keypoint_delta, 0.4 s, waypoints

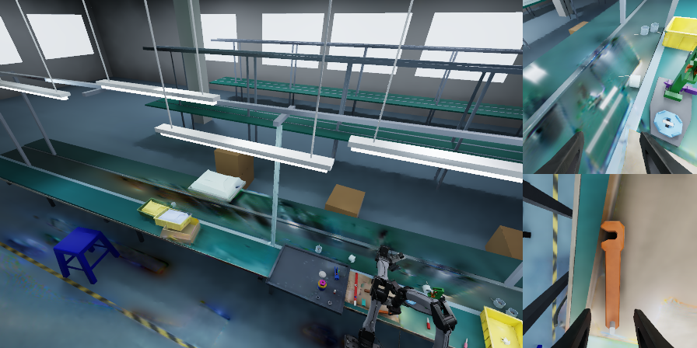R 882 1707 910, -15 99 4, 22 0 98, 45. L 997 1523 1147, 88 46 11, 7 11 -99, 58. Camera 1754, 0 54 84, 100 0 0

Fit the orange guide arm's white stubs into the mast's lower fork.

R497520497498501500501498509 L500500500500500496500500504
